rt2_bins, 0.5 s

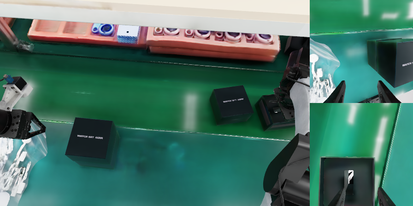R 440 -441 95, 10 -44 -89, -97 -22 0, 51. L 282 298 182, 22 -32 -92, -9 -95 31, 51. Camera 85 -41 769, 45 4 -89, 9 -100 0

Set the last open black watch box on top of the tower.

0 128 128 128 129 128 127 115 128 128 128 128 128 128 117
